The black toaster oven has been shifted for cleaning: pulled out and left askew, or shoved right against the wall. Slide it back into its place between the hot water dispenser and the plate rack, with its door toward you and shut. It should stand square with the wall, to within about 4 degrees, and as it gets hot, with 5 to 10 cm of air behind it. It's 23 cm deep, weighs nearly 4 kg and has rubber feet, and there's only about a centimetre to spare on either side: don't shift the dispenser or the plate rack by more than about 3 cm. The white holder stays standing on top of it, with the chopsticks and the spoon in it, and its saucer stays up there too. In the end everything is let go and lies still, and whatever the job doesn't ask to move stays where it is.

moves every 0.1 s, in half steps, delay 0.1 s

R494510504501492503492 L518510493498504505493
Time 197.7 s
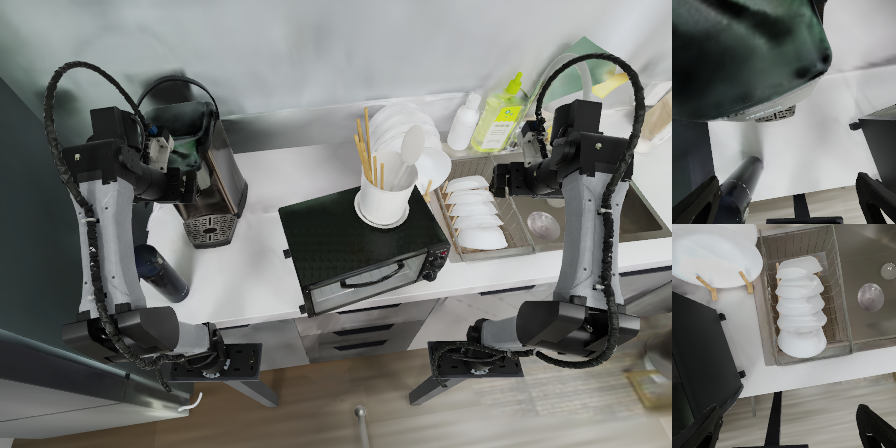C557 R590648372501588547600500497093 L412646370500588547600500499093

R488518508502484505492 L536518487495506511493
R476536516506466511478 L574538467493514525477
R465544524512450516482 L592544449495518537480
R459548530517440521475 L599550434503522547470
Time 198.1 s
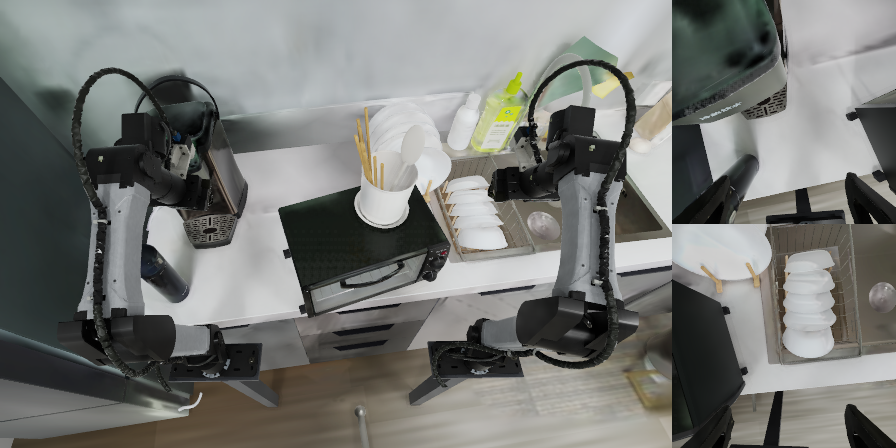C557 R589654373495590544600503505073 L422652367499591542599506488074

R450542535525432522484 L589550432512520551480
R446536538530428522478 L577552433524520550472
R445536537532428521486 L574548436533522545482
R445538537534428522481 L569544436539524537477
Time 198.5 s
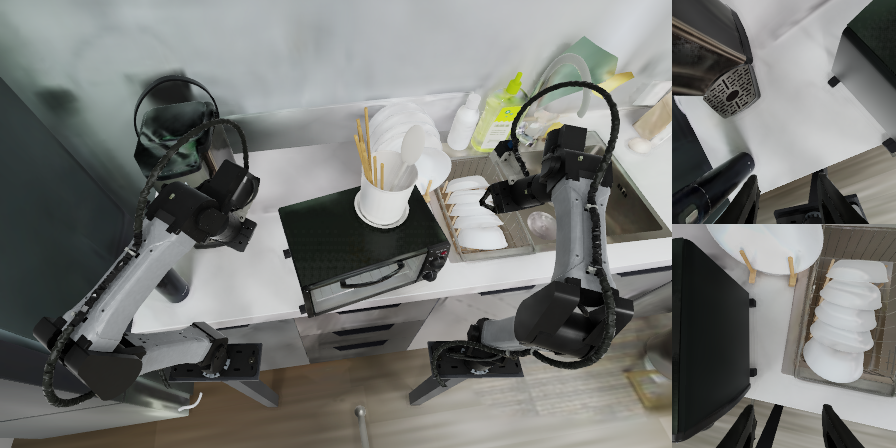C557 R583665375472586544593513533044 L444664353489589545588530462037

R446542533536428522488 L571542437540528528486
R447542531537430525484 L565544430536528522485
R446540529541432527490 L562546424530530517492
R443538525543434527487 L557552416526528520493
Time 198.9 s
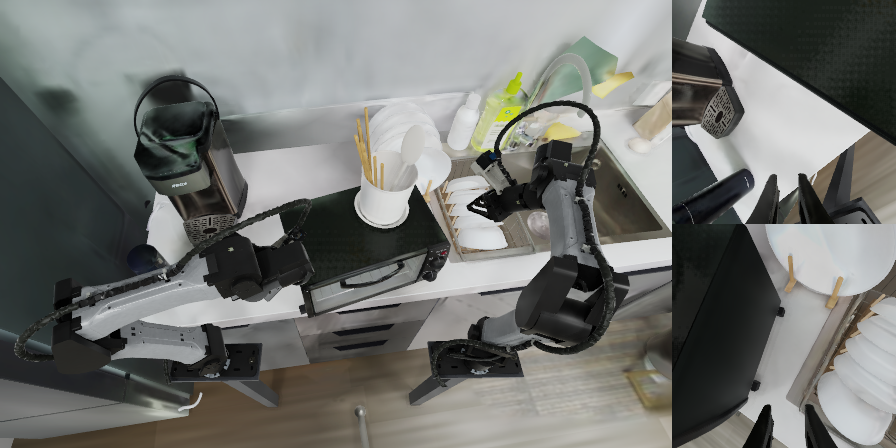C557 R576675379450577540576517563022 L459674338491580559568548445014

R443538521544434528492 L550558411523526523500
R444540519548438530492 L553566419534524528500
R443542516549438532500 L555570428545520531500
R439546510550442535500 L570576465558516528493
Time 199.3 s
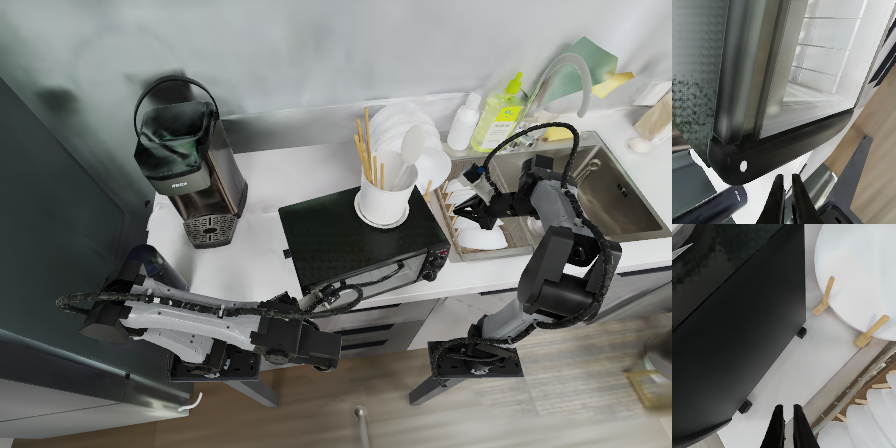C557 R570685382431564533552513584007 L472687321494573568546562437007

R437546509551444538500 L586578494565512520493
R435546504549450537495 L586570527561508509500
R437542503547456536495 L589560541556508503500
R450526500538468532500 L567534540540508498500
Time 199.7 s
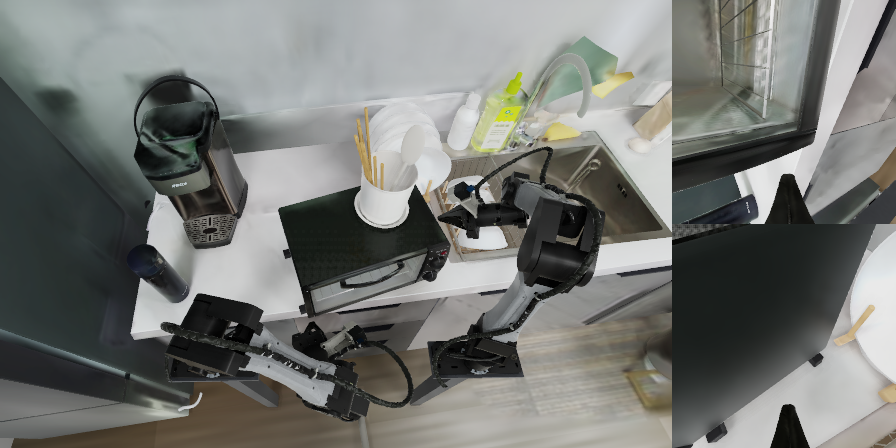C557 R563697384415547523527501596000 L483705317488551585528584454000

R461512498532478527500 L549514539532506497500
R475494498522488520500 L528492525521506496500
R482486496512494516500 L519482517516506498500
R485486494505496513500 L510480511512504503500
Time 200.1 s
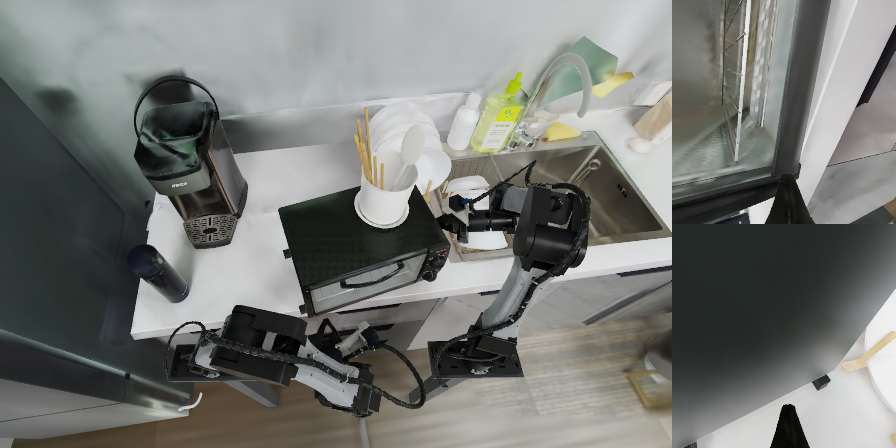C557 R558702385409538520516488598000 L489711321489541591530588464000

R486488492499498513500 L507482510511504505500
R486490492497498512500 L502482510511504505500
R486490492494498513500 L500484509510502507500
R491492492493498510500 L499486508509502508500
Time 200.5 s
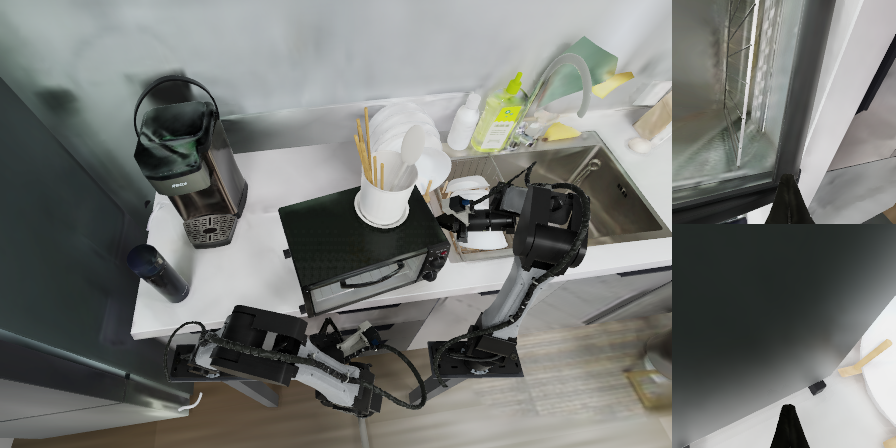C557 R558701385409535520515484598000 L490711322491540591531588465000

R494494493492500508500 L497488507506502507500
R498494495494500504500 L496490505504502506500
R498494499 L495494502
L496496500
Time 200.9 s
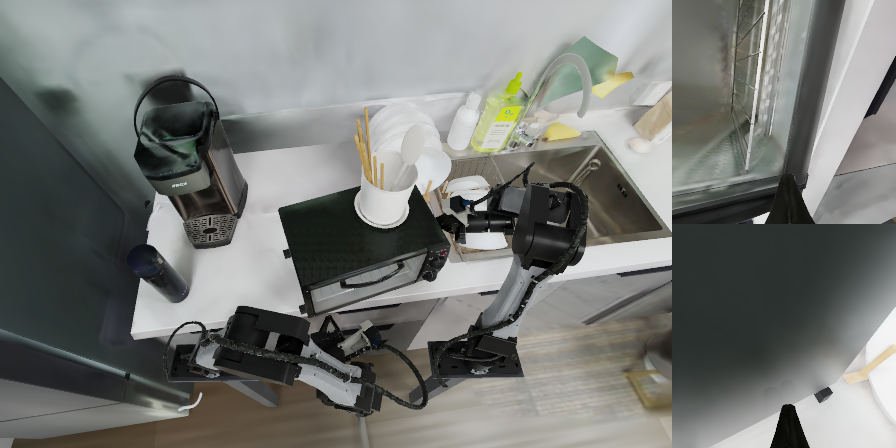C557 R557700384407532518515488598000 L491709323491536593529590468000

hold
R501498503
R503498503
R503500503
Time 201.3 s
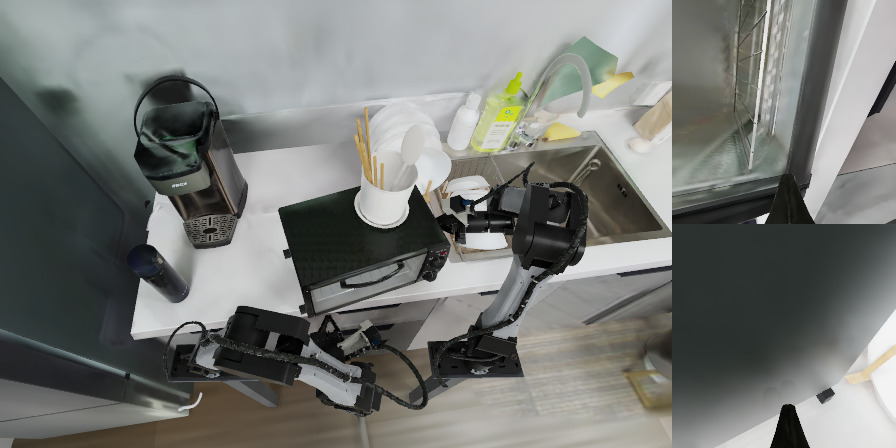C557 R556700384407532518515489598000 L490709323491536593528591468000

hold
hold
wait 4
L496500514
L492496527
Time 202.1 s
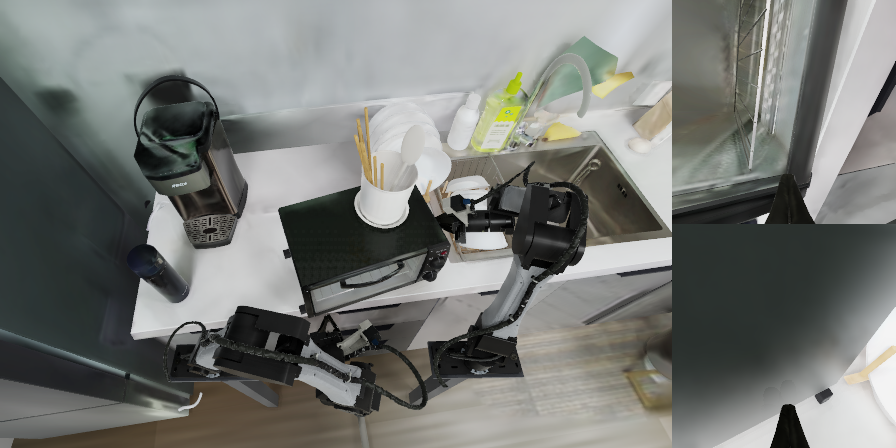C557 R556700384407532518515488598000 L490709323491536593527591468000

L486484542503498503500
L485472548508500508500
L484468546512502512500
L474462554518502519500
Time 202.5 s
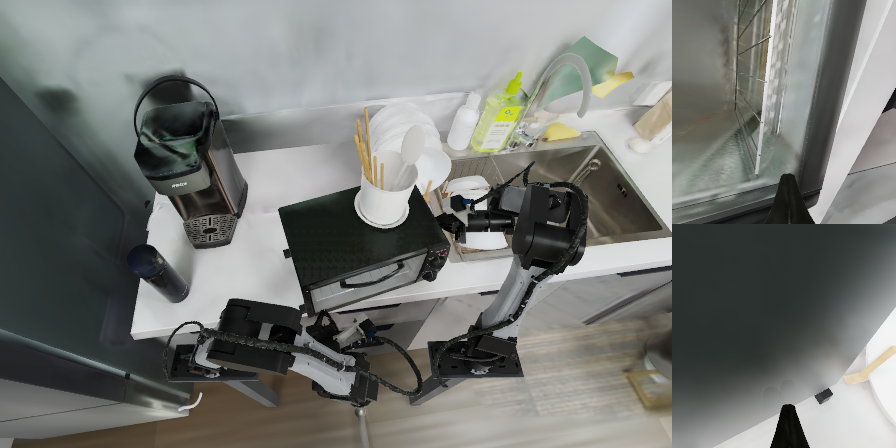C557 R556700384407532518515488598000 L488708326489537592527590466000

L469458561522502520500
L463456565523502523500
L464460563523504521500
L460460566523502521500
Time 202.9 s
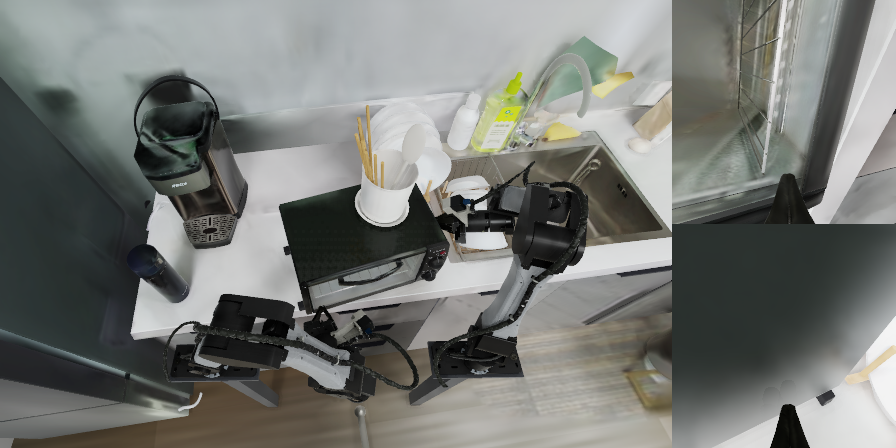C557 R556700384407532518515488598000 L486707328491537593526591467000

L458458565522504520500
L461458564521502518500
L464464556519502517500
L468470554520502515500
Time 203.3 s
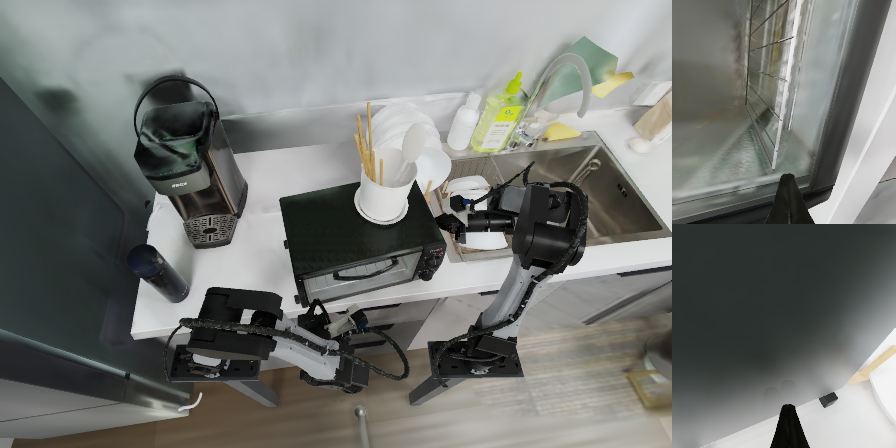C557 R557700384407532518515488598000 L483705332492534594524592469000

L467472555520502513500
L464476556521502511500
L464474556520500509500
L461472564521498507500
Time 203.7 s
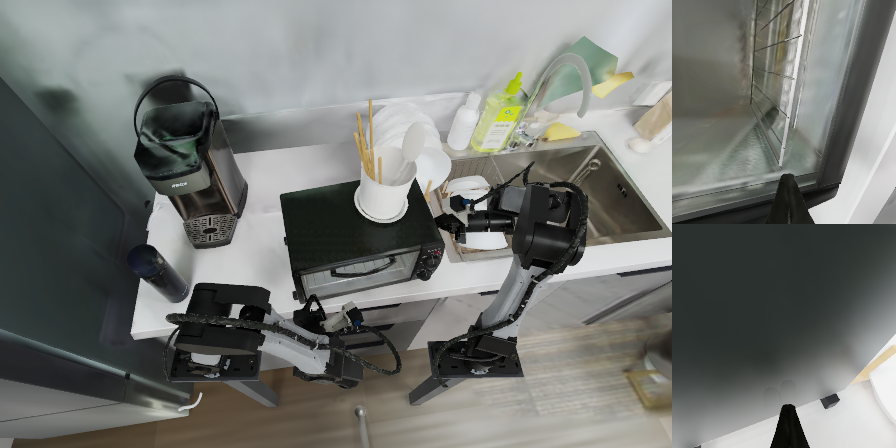C557 R557700384407532518515488598000 L481704334495532595522593470000

L500500500500500500500
L500500500500500500500
L502498505
L502500505
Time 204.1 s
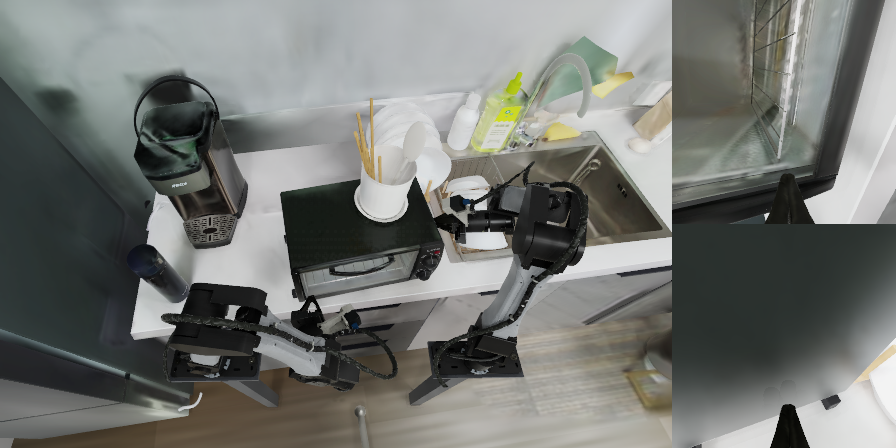C557 R557700384407532518515488598000 L480704334495532595520593470000

L507498499
L509500500
L510500498
L510500498
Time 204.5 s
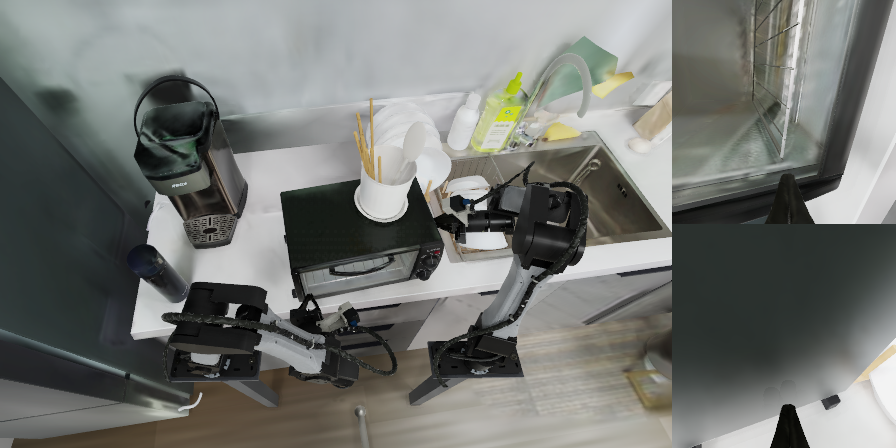C557 R557700384407532518515488598000 L479704334494531595519594470000

L520500515500498491500
L526498531499494488500
L516484542505496493500
L506466546514498497500
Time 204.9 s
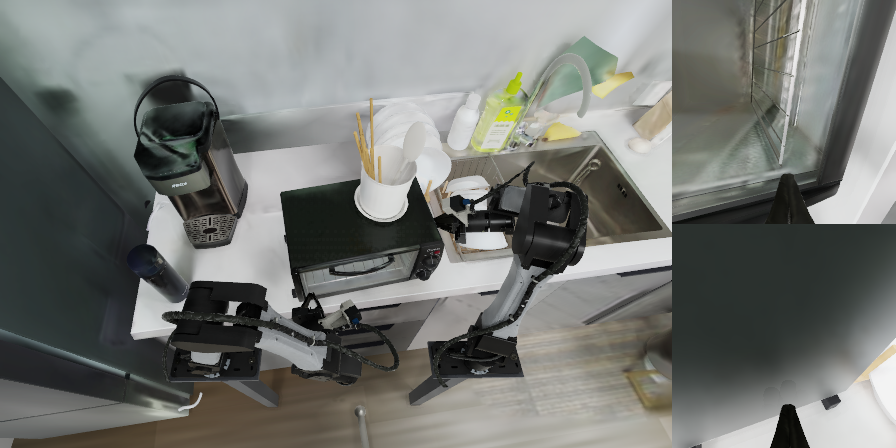C557 R557700384407532518515488598000 L481704335494533594520593469000

L495458552521496498500
L489452556527496499500
L486454557527496499500
L486454557527496499500
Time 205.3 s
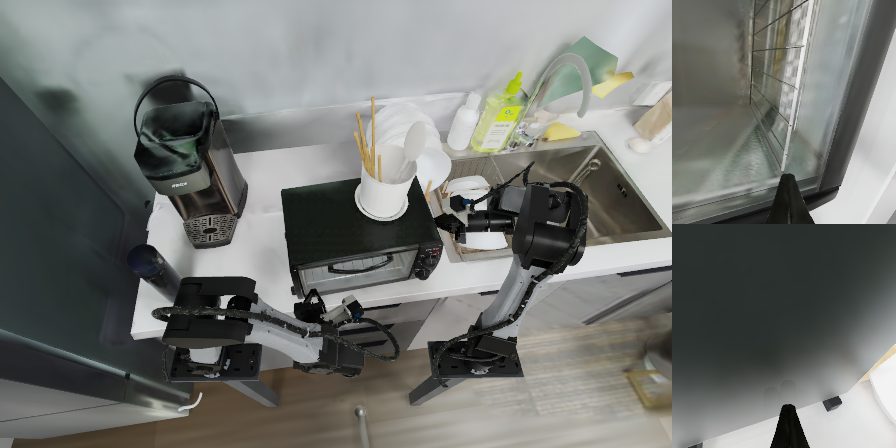C557 R557700384407532518515488598000 L481703337494535594521592467000

L481448568529494499500
L481446568528494495500
L483452564528490495500
L481450573529490498500
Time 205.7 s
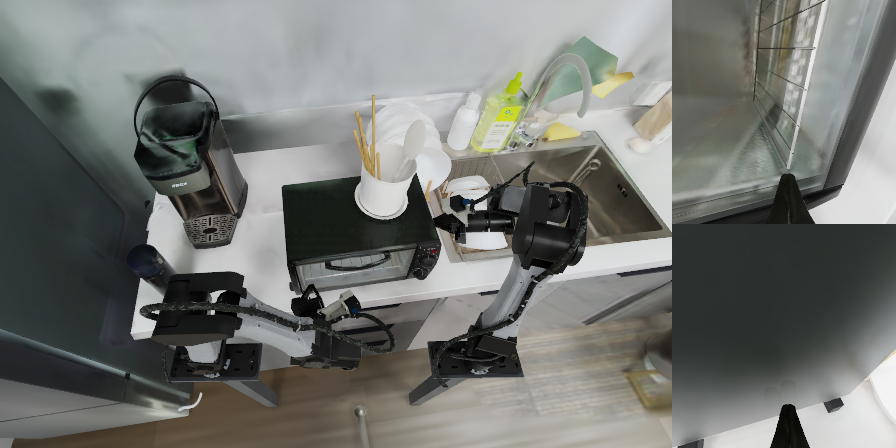C557 R557700384407532518515488598000 L480702340494533594521593468000

L481448573526488492500
L500500500500500500500
L500500500500500500500
L511508474499504506500
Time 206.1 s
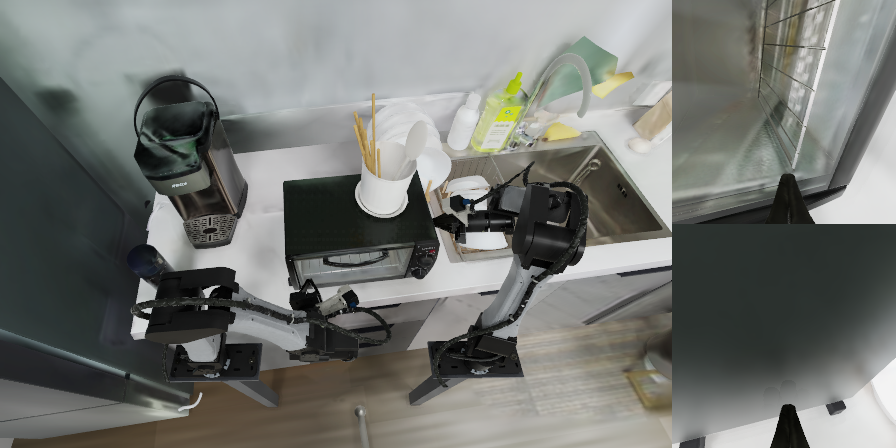C557 R557700384407532518515488598000 L479701342494532595521593470000

L505508483
L504502491
L503502497
L503504497
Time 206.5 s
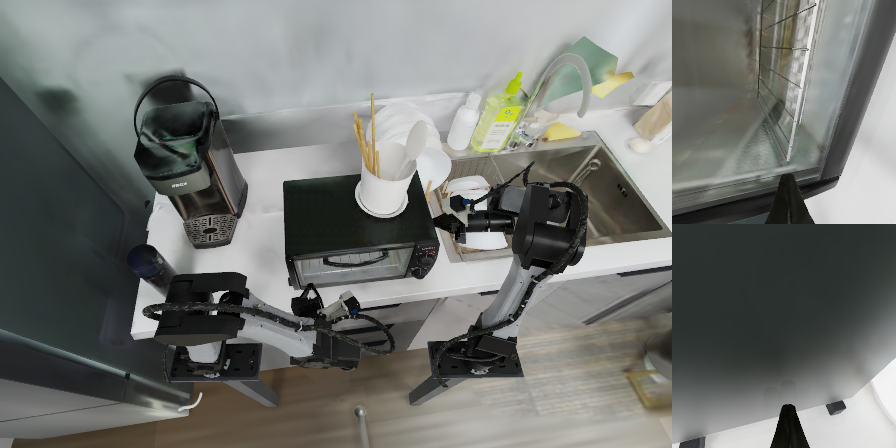C557 R557700384407532518515488598000 L480701340494531595517594470000

L505504498
L505504498
R490500478490502502500 L505504498
R483496455482504505500 L503506497
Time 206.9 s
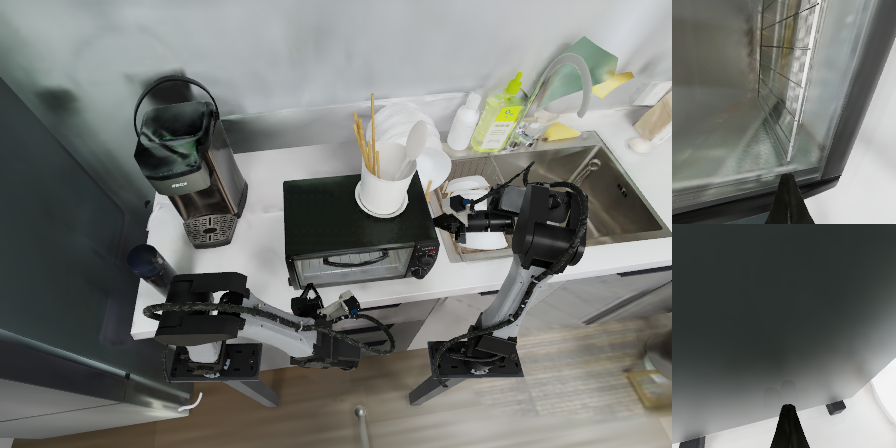C557 R557700384407532518515488598000 L480701340494531595518594470000

R463480449479500513500 L503504497
R448454455483496519500 L503504499
R443438471489494526500
R440434467486496533500
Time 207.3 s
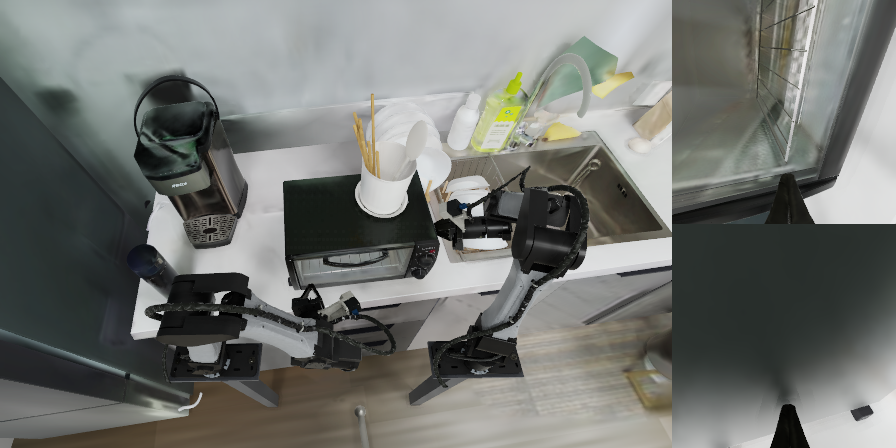C557 R554700379407532516515496599000 L480701340494532595518594470000

R432432461488492538500
R424426458489490541500
R421426457493486541500
R419426456496486540500
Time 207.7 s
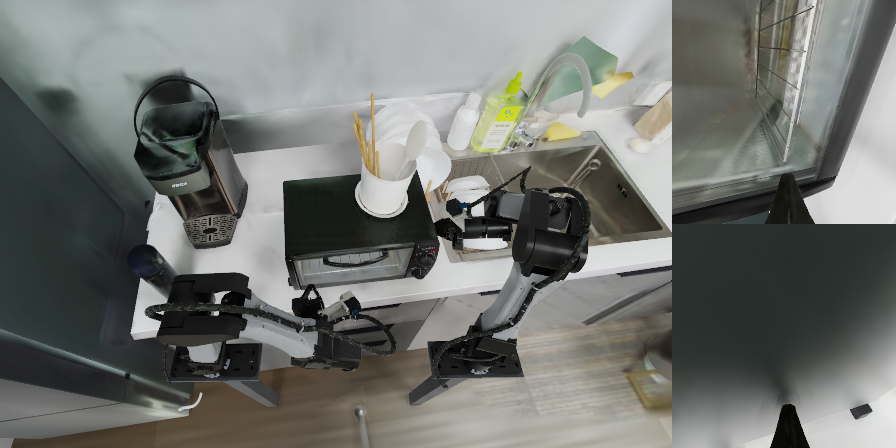C557 R554700379407533517517496598000 L480702340494532595519593470000

R414426456499482541500
R409426454504480541500
R403426451506478542500
R400424450510476542500
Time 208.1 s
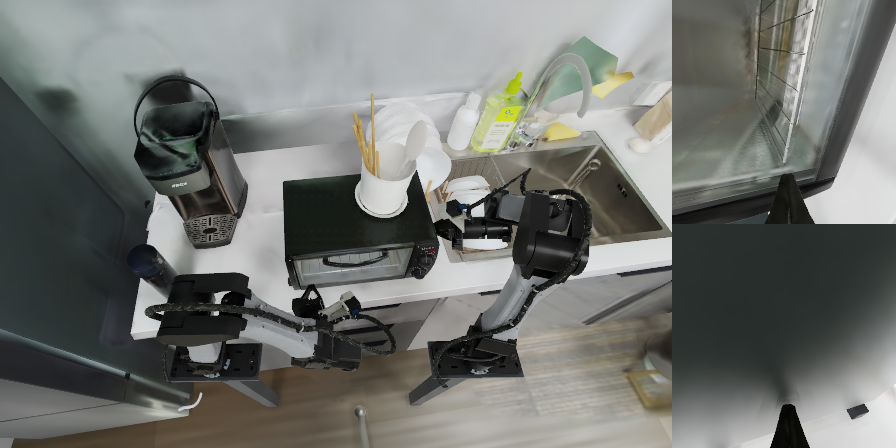C557 R553700379407533519517492598000 L480702340494532595519593470000

R394422447512472542500
R395420445509470543500
R385412439509468545500
R397412442509470543500
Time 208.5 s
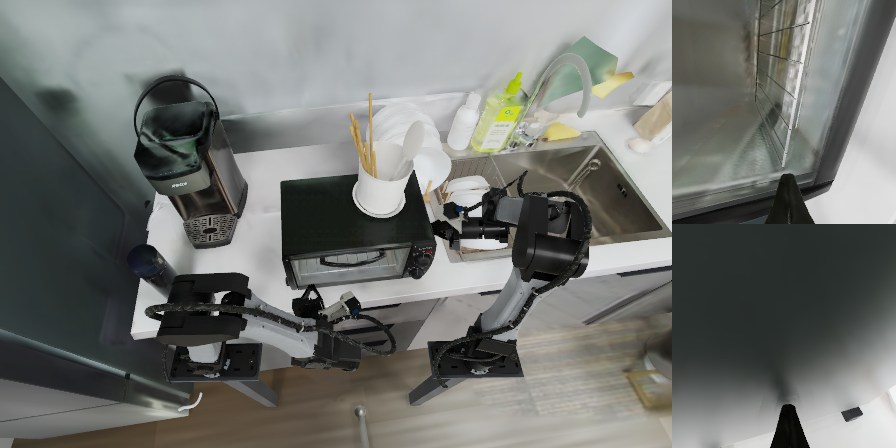C557 R552700379408533520516486598000 L480702340494532595519593470000

R397416442507468544500
R387408435503466547500
R402406440505470544500
R369382425505462553500
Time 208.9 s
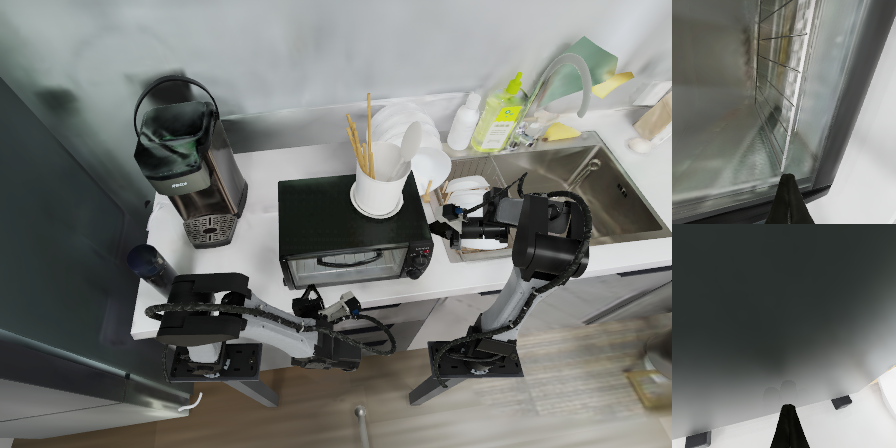C557 R553702381409534521516483597000 L480702340494532595518593470000

R378382429507464549500
R414406443504472545500
R405408439504468550500
R406408439512468547500
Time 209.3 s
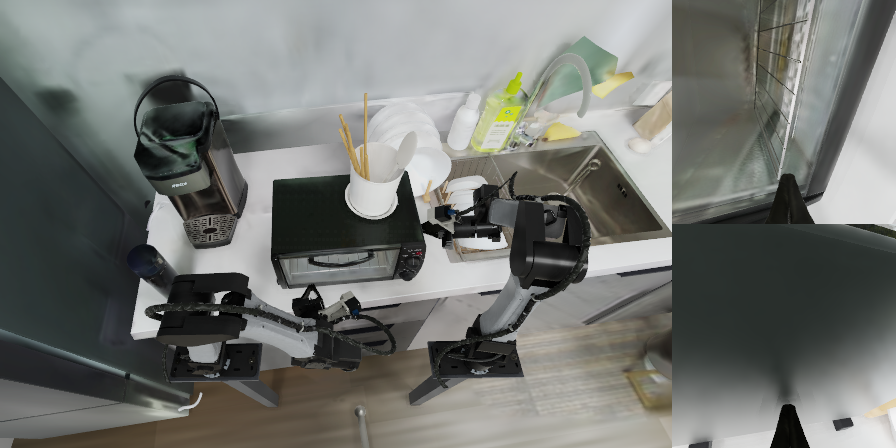C557 R547699378407533517510478597000 L480702340494532595518593470000

R401412437517464545500
R394408434514462548500
R404410436512464547500
R402414435513460545500
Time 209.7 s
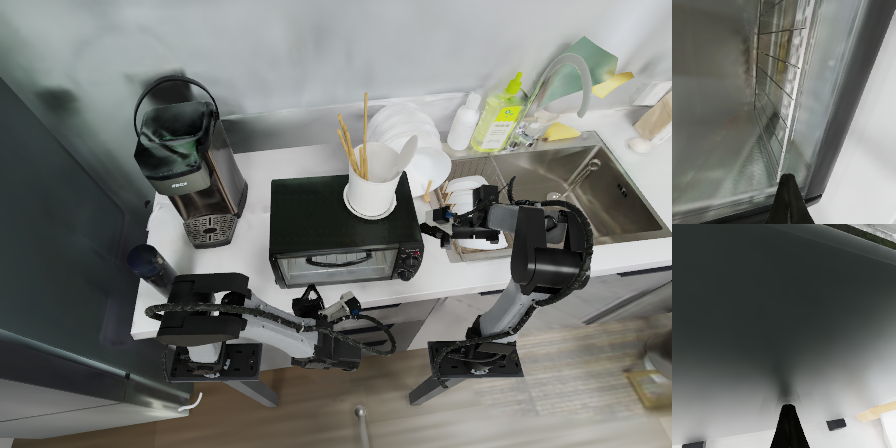C557 R545698378407533519510472596000 L480702340494532595518593470000

R397412431508456547500
R399412432515458546500
R405414432511458544500
R404418430514458543500
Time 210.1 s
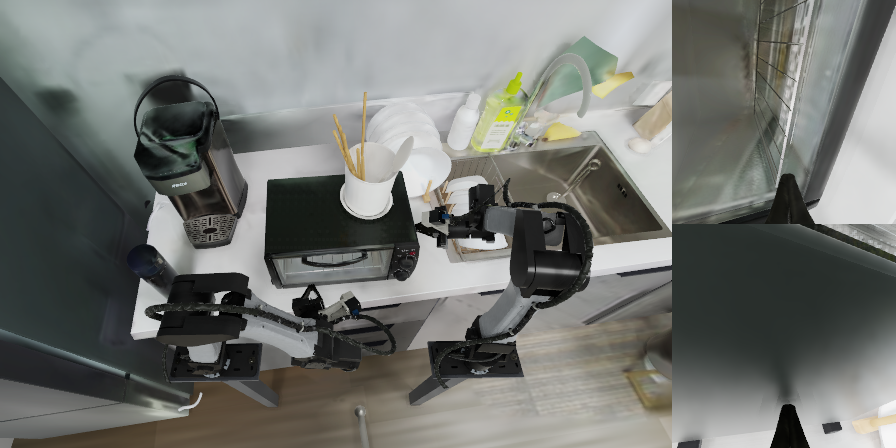C557 R543698378407532518508469595000 L480702340494532595518593470000

R396410424515454546500
R407410429514458543500
R396404424513452545500
R408404427513458541500
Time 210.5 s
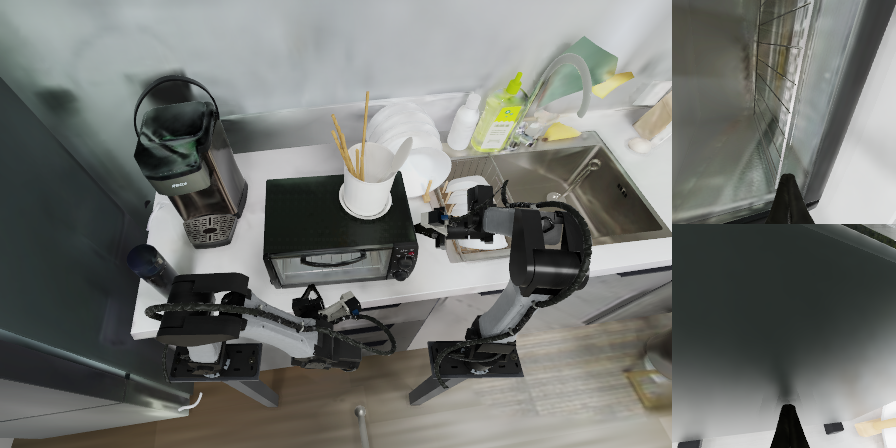C557 R542698378407531518507468595000 L480702340494532595518593470000

R401398422510454546500
R412400427512458542500
R410406426514456543500
R408410427519454541500
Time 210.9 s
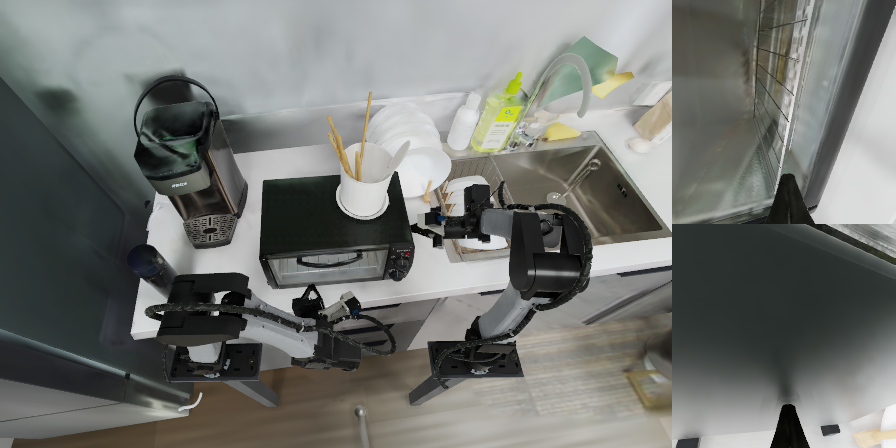C557 R540697378407531517506466594000 L480702340494532595518593470000

R411412428519454541500
R405408423516450544500
R404412425521450542500
R409414428519452541500
